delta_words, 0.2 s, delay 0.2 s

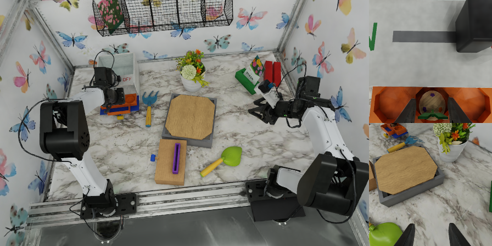R 243 672 459, -66 58 48, 59 1 81, 44. L -324 778 594, -7 83 56, 99 0 13, 41. Camera 860, -2 86 51, 100 3 0

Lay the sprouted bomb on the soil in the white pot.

R right 0 tipaway 0 open 1 L down 8 near 1 tipnear 1 close 1
